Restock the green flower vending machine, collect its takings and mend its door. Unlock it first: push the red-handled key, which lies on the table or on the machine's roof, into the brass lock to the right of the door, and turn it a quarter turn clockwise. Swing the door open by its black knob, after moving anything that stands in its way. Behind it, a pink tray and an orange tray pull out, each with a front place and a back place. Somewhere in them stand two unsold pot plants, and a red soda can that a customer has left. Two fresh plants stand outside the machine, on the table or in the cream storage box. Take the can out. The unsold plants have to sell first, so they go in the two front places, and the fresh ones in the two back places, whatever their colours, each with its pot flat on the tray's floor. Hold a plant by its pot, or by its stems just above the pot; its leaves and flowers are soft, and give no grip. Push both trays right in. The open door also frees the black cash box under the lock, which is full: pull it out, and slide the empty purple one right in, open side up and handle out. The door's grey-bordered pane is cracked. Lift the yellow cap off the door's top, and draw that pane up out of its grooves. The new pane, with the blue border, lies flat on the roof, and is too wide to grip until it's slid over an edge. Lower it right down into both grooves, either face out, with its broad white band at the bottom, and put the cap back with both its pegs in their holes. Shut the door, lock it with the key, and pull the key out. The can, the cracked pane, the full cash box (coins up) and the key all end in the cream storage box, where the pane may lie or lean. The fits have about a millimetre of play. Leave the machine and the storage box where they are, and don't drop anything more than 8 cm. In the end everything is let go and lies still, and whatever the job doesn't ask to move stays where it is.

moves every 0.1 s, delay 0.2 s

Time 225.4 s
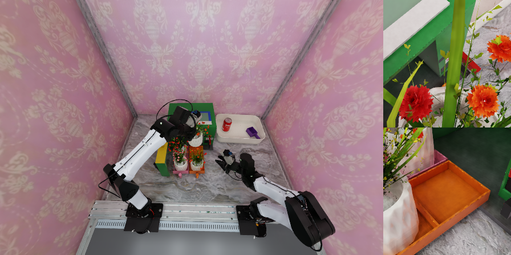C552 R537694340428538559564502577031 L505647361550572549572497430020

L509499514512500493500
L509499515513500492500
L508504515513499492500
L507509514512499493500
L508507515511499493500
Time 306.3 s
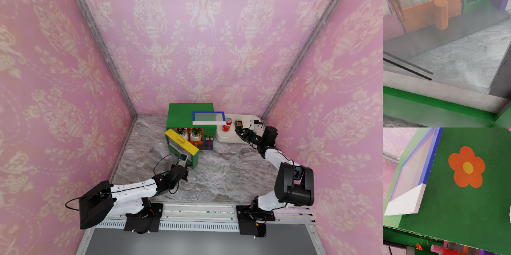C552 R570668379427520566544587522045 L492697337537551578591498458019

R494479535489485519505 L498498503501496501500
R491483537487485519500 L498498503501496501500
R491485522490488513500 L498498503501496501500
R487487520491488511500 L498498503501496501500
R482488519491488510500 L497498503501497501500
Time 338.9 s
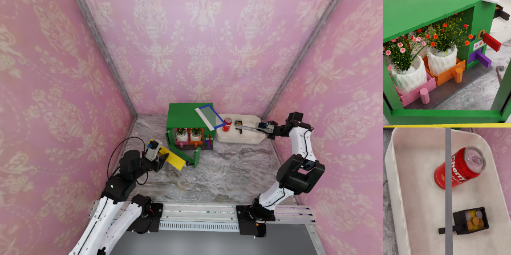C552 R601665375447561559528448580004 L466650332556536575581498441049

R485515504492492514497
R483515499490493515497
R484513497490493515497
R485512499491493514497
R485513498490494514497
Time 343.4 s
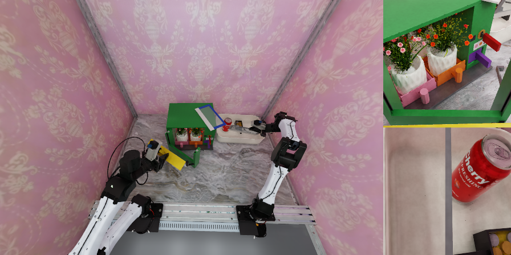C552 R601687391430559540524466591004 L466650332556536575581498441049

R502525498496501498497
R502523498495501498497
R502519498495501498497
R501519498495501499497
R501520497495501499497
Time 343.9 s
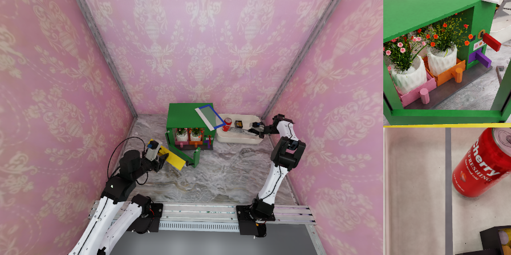C552 R601692392430559540523465591004 L466650332556536575581498441049

R501522496495501499497
R500521496495501499497
R500519496495501499497
R501515497495501499497
R500513496495501499497
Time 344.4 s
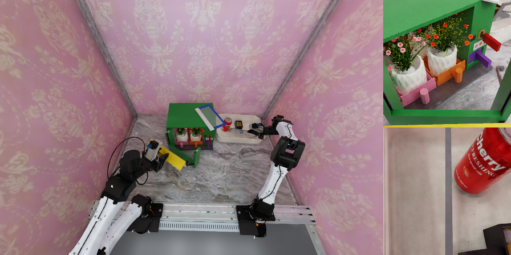C552 R601694392430559540523466591004 L466650332556536575581498441049

R500513496495501499497
R500512496495501499497
R501511496496501499497
R501509497497501499497
R501505498
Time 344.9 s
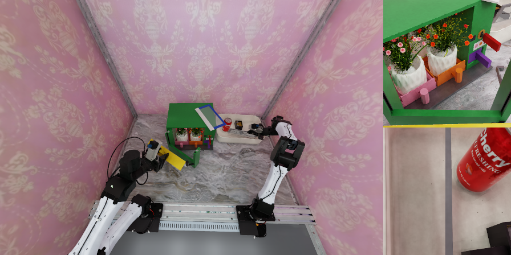C552 R601696392430560540523467591004 L466650332556536575581498441049

hold
hold
hold
R500500500499500499517
R500500500499500499517
R500500500500500499514
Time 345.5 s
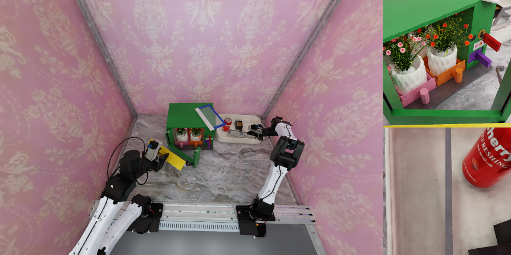C552 R601698391431561539524469592005 L466650332556536575581498441049

hold
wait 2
R500489496
R500478492
R498466488497501502500
R496454486496503505500
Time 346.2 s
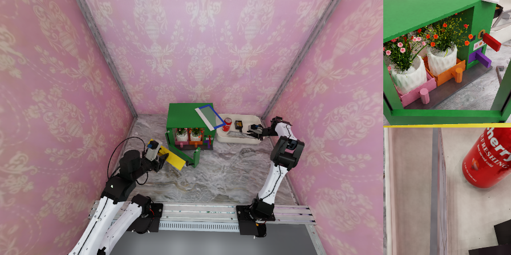C552 R601698391431561539524469592020 L466650332556536575581498441049

R492450488493506509500
R488453489489508514500
R485461491485510518506
R484468491482511521506
R483473491481512523506
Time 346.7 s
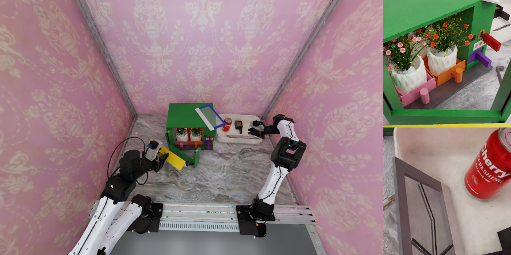C552 R599688388428559536530480593021 L466650332556536575581498441049

R483474493481512523500
R482474494481512523505
R481475494481512523500
R482474493481512524505
R483472494482512523500
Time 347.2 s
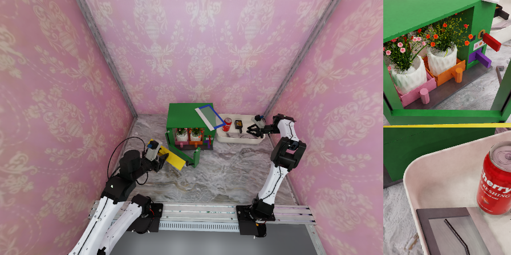C552 R595683387422551536544505590029 L466650332556536575581498441049

R484468496484512522500
R484468497484512522500
R484468498485512522505
R485469499485512522505
R486470500485512522506
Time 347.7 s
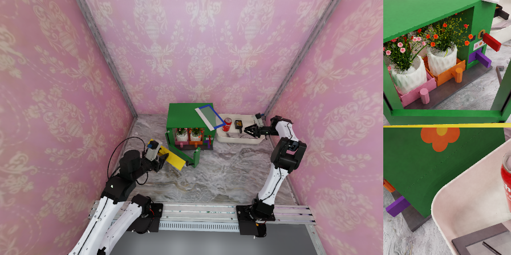C552 R588678385415538537551543574035 L466650332556536575581498441049

R486469502486512521500
R486469504486511521505
R487469506487510521500
R487468508488509520505
R487469508488509520500
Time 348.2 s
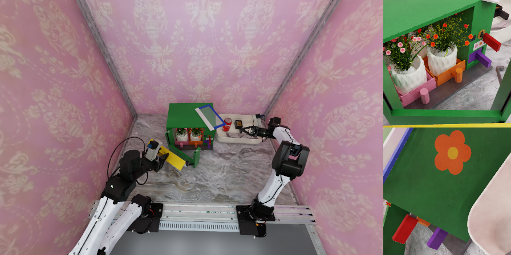C552 R581674384414526543547572551043 L466650332556536575581498441049

R486468508488508519505
R485466509488508519500
R483466511489507518506
R482468511488506518500
R479472515489504516507
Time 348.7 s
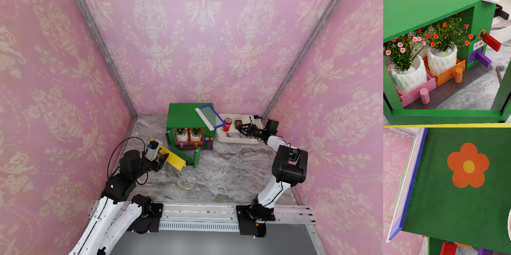C552 R575671386413515548529592524050 L466650332556536575581498441049

R480477517490502514505
R483484517492501511500
R488493518493501509505
R492493518496501507505
R493491516499501505500
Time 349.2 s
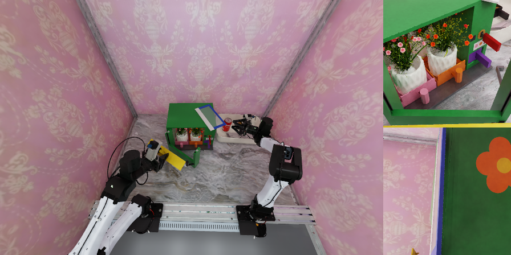C552 R565666390411507545510599504058 L466650332556536575581498441049

R494490514501501504500
R495490512502501503500
R496491512503501503500
R496492512503501503500
R496493512503501503500
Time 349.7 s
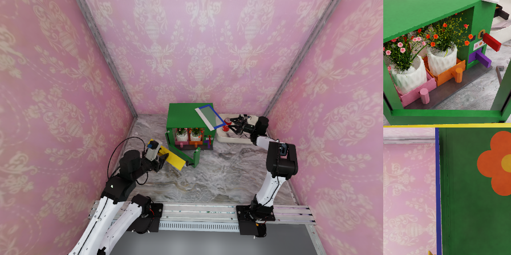C552 R561666393409504542502600495062 L466650332556536575581498441049

R498493510504502501500
R501492509505502500500
R503491508506503499500
R503492508506503499500
R503494507506503499500
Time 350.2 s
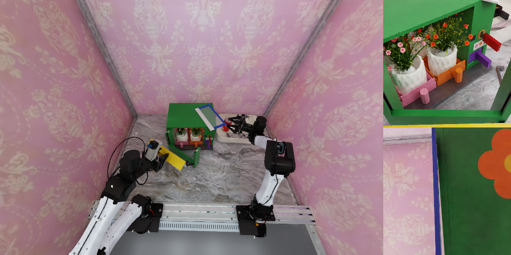C552 R559666395408503540499600491062 L466650332556536575581498441049

R503494507506503499500
R503495506506503499500
R502496505505502500500
R502498503503501500500
R501500502
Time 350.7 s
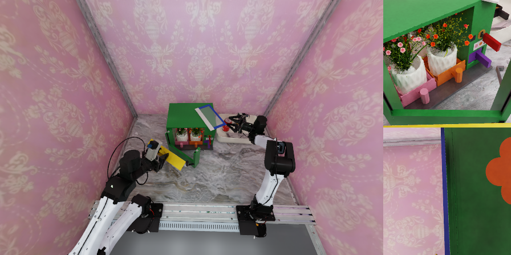C552 R559665396409502542499600494062 L466650332556536575581498441049

R501499500
hold
hold
hold
R493500502
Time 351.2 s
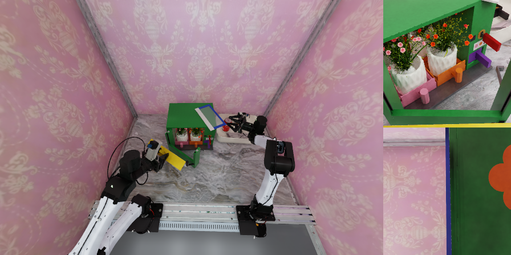C552 R560665396409501542500600497062 L466650332556536575581498441049

R486500506
R480500509
R476503510
R479506509
R483506509
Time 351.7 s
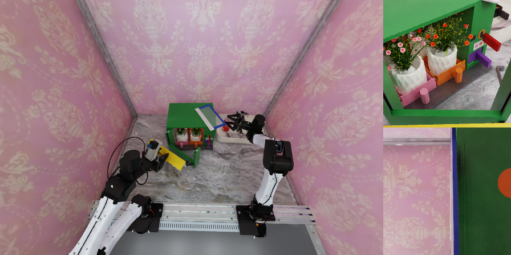C552 R556663398409500542500600498062 L466650332556536575581498441049

R487506509498502499500
R492505507
R493505505
R494506505
R492506505
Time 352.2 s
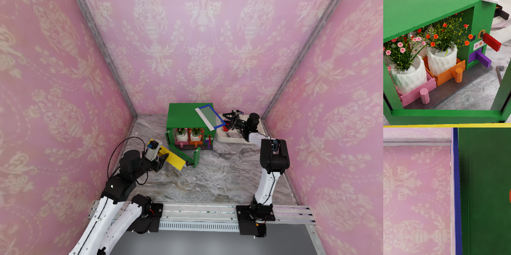C552 R550663401409500542499600498062 L466650332556536575581498441049

R491506505
R490506504
R493506503
R496506502
R498505502
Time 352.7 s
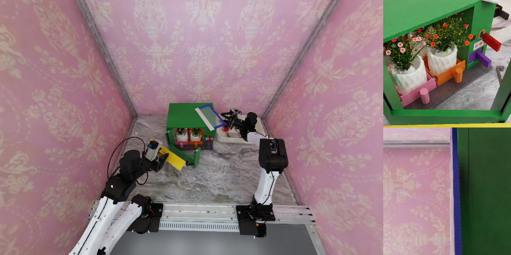C552 R547663403409501542500600498062 L466650332556536575581498441049

R499505502
R499504501
R499503500
R499502499
hold
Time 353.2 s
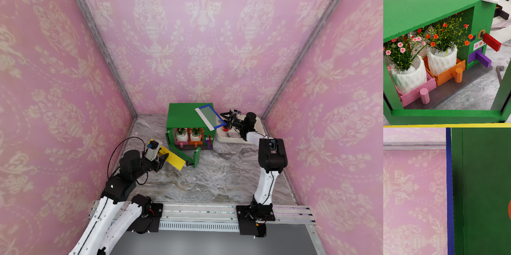C552 R546664403410501543500600497062 L466650332556536575581498441049

hold
hold
R500500499500500500460
R500500499500500500460
R500500500500500500460
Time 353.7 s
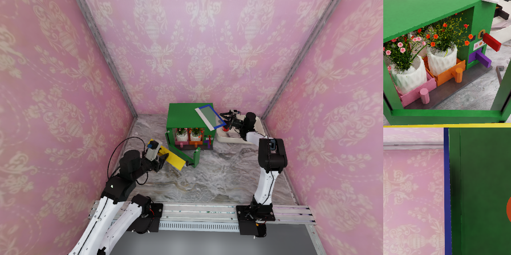C552 R546665403410502543500600497053 L466650332556536575581498441049

R500500500500500500478
R500500500500500500489
hold
hold
hold
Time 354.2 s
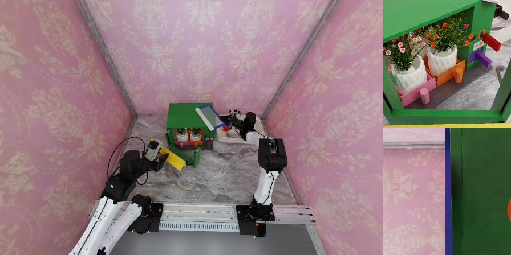C552 R546665403410502543501600497004 L466650332556536575581498441049

R500489497
R500478495
R500467491
R500456487500499499497
R499449473506498494497
R498444461513496489497
R498443452520494485497
R497446447524493483497
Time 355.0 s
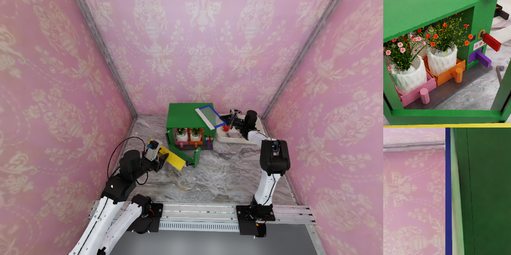C552 R546662402410506543502600491004 L466650332556536575581498441049

R497460456521493486497
R496469456519492486497
R496472455519492485497
R497471461517493487497
R495461457521492486497
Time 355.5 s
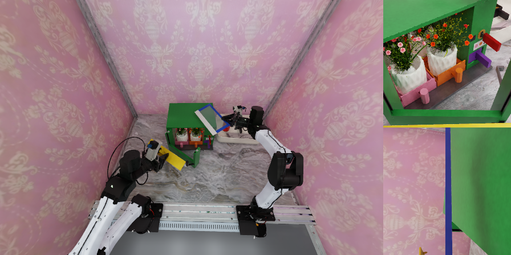C552 R545650386410518540523597507004 L466650332556536575581498441049

R494454454525491485497
R495458461522492488497
R490459458523491488497
R487462458523491486497
R480465456524491483497
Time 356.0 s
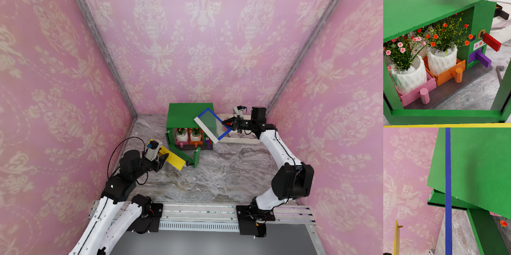C552 R543646375412530537539590520004 L466650332556536575581498441049

R476463455526491482497
R473463457527491482497
R473465461527492483497
R473468466527493483497
R474469469527493483497
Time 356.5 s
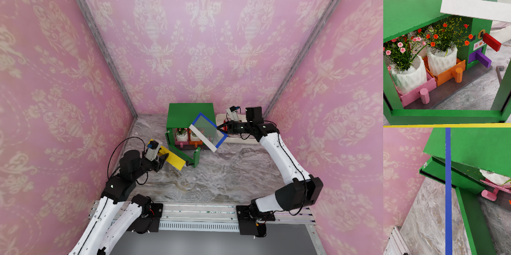C552 R531641359417545533556571543004 L466650332556536575581498441049

R475468471527494483497
R475465472527495484497
R476464474527496485497
R476465475527496486497
R474468483527497486497
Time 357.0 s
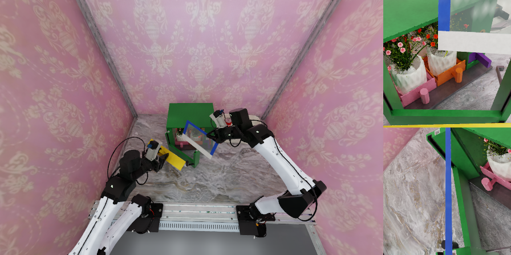C552 R517640346428561533564542564004 L466650332556536575581498441049

R470473490525497487497
R468481506521499490497
R468486517517501493497
R473488525514503498497
R477484526512503502497
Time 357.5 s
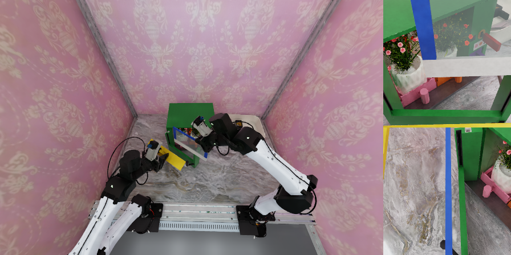C552 R503636336437567539562513577004 L466650332556536575581498441049

R484478521510503505497
R483472517510501508497
R483470514509500509497
R484473513509500509497
R484475513508500509497
